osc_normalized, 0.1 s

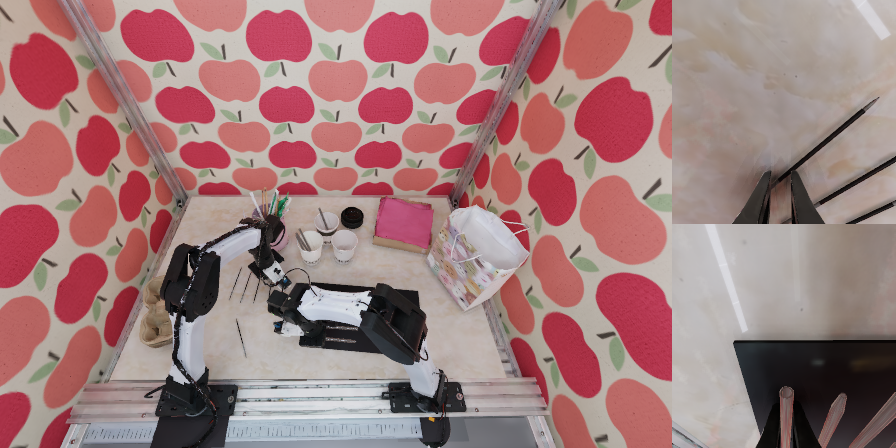R 155 -15 19, -2 -19 -98, 99 -10 0, 7. L 355 155 16, -8 -6 -100, -68 73 1, 14. Camera -114 -48 890, 63 -2 -78, -1 -100 1

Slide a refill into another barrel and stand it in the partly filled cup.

[0.000, 0.000, 0.000, 0.000, 0.000, 0.000, 1.00, 0.000, 0.000, 0.000, 0.007, 0.007, -0.001, 0.92]
